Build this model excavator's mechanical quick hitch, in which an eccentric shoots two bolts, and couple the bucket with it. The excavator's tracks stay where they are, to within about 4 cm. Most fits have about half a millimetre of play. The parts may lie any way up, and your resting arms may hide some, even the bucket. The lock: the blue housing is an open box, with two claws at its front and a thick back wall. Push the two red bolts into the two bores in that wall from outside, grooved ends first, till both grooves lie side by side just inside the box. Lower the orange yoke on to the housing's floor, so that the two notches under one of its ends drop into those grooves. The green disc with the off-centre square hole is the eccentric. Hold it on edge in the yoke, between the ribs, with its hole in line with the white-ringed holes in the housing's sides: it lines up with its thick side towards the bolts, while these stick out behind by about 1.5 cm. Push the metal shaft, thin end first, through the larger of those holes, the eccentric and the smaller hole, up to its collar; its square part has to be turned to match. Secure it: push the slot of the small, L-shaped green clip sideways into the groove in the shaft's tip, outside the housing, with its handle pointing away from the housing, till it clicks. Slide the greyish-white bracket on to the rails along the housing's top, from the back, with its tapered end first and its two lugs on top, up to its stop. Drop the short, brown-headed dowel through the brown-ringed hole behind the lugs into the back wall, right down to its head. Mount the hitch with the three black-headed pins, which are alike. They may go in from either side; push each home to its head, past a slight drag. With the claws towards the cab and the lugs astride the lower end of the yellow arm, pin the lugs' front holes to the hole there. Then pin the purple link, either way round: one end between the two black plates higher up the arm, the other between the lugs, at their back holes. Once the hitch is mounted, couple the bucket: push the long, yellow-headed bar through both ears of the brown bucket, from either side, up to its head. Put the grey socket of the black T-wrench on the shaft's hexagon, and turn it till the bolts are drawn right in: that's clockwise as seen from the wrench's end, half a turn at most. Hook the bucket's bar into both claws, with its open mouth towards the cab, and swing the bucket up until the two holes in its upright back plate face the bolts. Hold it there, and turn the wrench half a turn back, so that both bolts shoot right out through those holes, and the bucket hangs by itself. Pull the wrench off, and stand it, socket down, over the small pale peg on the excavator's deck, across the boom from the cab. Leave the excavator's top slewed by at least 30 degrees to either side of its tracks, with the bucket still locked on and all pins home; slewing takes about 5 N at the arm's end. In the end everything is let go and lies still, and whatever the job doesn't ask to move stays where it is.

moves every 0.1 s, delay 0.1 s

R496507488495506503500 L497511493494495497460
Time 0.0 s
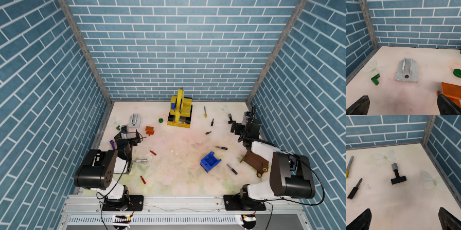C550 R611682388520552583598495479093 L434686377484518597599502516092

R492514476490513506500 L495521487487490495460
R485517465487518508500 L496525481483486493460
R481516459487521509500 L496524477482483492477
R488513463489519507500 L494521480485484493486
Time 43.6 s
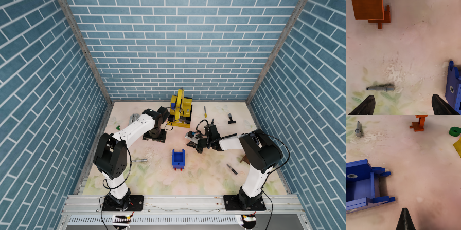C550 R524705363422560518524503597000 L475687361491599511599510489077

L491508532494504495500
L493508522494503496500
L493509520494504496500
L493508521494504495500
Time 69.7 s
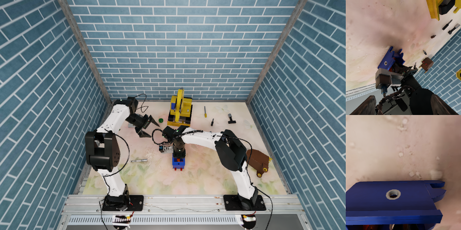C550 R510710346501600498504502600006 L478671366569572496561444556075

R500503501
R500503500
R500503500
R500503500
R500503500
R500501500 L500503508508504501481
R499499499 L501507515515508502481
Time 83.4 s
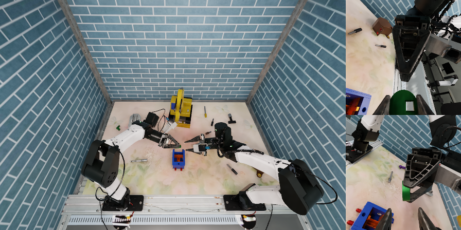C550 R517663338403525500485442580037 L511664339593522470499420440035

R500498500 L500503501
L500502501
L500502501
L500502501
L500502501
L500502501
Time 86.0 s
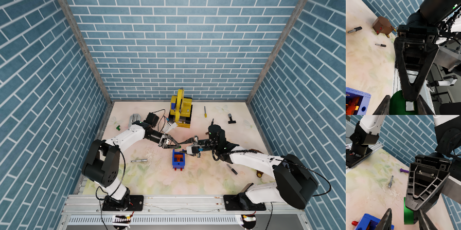C550 R509663336403524499485442580037 L511665339593522469499419441035

R499499504
R500500503
hold
hold
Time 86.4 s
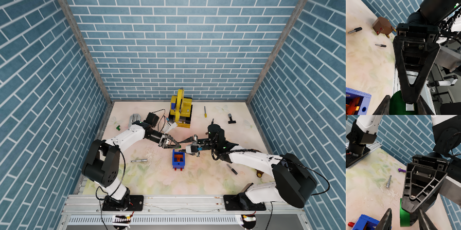C550 R509663337403524500486442580037 L511665339593522469499420440035

R500501500499500500463
R500501500499500500463
R500501499499499500484
R501499499501499500489
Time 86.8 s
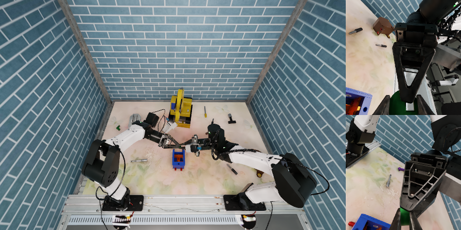C550 R509663338403524501487443581012 L511665339593522470499420439035

R501499499501499500489
R501499499501499500489
hold
hold
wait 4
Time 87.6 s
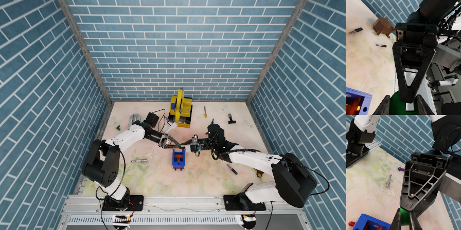C550 R509663338403524501487443581012 L511665339593522470499420440035

hold
hold
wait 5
L500500500500500500524
L500500500500500500524
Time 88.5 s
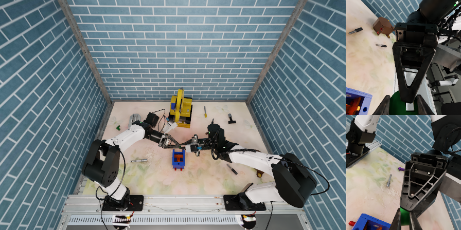C550 R509663338403525501486443581012 L511665339593522470500420440038

L500499500501500500517
hold
hold
hold
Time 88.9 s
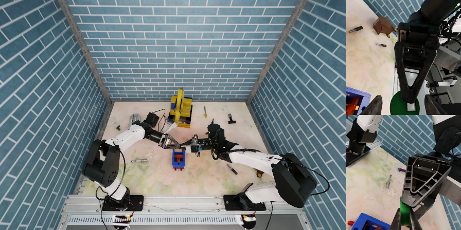C550 R509663337403524500485441579012 L511665339593522470500419442058

R500500501 L492499497501501500500
R500501502497502500490 L485498494501502500500
R500503504495505499490 L479495496
R500505505493508497490 L475494500
R501509507490514495490 L470494506499499499500
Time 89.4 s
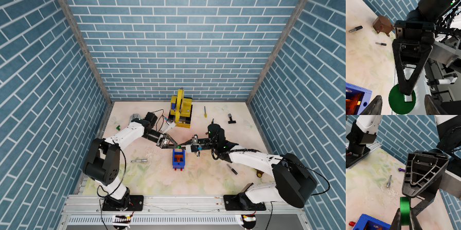C550 R509663338403524501487443581012 L507664339592523469500420440058

R501513507486518493490 L467494508499496499500
R502517506485520492490 L463496511499492499500
R504521507484520491490 L461497513499489499500
R505522507485519492490 L464498515499488499500
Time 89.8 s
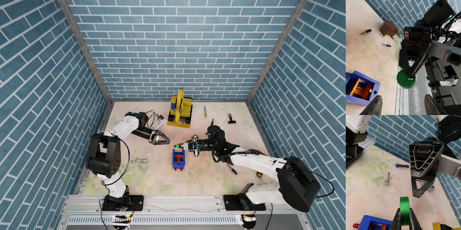C550 R508663339405528511496452588012 L497662345594523476504420439058

R505521507486519492490 L464499517499487500500
R505520505486518492490 L463500518498486500500
R505519505487518492490 L461501519498485500500
R505516505490514494490 L472501512498490500500
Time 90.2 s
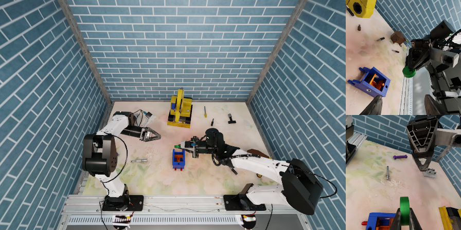C550 R509667340409536521507464593012 L485662352597522491513421440058

R505515505491514494490 L473501511498490500500
R505514505490515494490 L470501513498489500500
R504513503490516493490 L463501517498486500500
R504509504492513495490 L471501513498489500500
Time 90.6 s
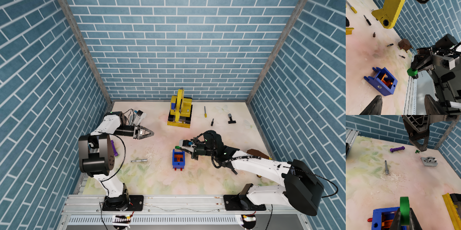C550 R510670340414543527516473595012 L475662357597522504521421442058

R504508505492514495490 L472501513498489500500
R503506507492515495490 L470501515497488499500
R501504506492515495490 L467501518498487499500
R502504506490517495490 L468501517498488499500
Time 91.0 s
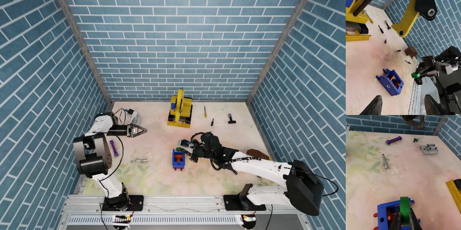C550 R510674340420551532526481595012 L465662362596522517528421446058

R503507507488520493490 L475501513498490499500
R504511506486522492490 L485500508498494499500
R504514506485524491490 L492500505498496499500
R506519506483524490490 L497499502
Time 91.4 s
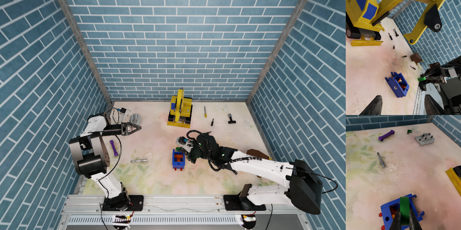C550 R510674340428558537540491591012 L458662366594523526533421449058

R507521505483525489490 L498499501
R508520505483525489490 L498499501
R508519504484524489490
R508519503484524488490
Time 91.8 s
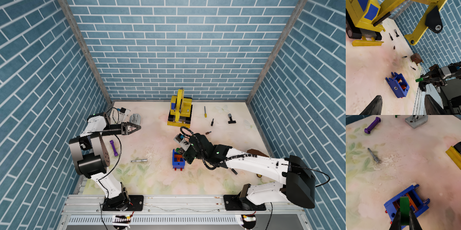C550 R510677340441570539557503582012 L458662366594523526533420450058

R508519503484524488490
R508519501484524488490
R510520501484524488490
R511519500484523487490
